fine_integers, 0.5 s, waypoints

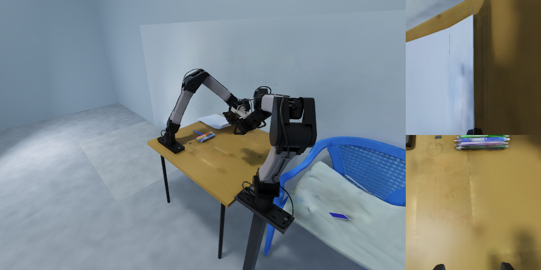R 167 -48 180, 7 66 -75, 100 -7 3, 45. L 423 194 51, 49 40 -77, -12 -85 -52, 1. Camera -496 -509 598, 59 64 -49, 73 -68 0
16712,-4814,17973,-18683,-17636,-7455,4489,42265,19420,5080,-25434,3420,-6290,64

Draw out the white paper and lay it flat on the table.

14309,-12395,18186,-18375,-18055,-6545,5028,42281,12205,4223,-23763,2587,-6377,0
